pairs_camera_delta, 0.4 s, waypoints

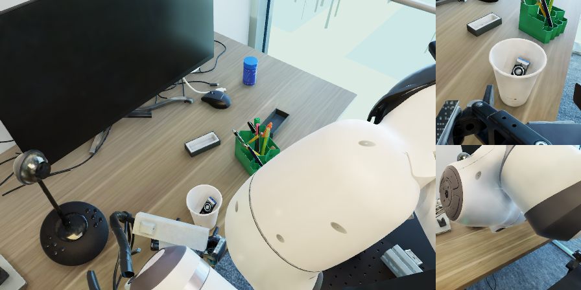R -45 182 783, 24 -30 92, 96 18 -20, 88. Camera 842, 0 -66 -75

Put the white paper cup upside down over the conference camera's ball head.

position x=+5 y=+19 z=+78 rotation rx=+13.2 ry=-6.2 rz=-8.2 grip=+1
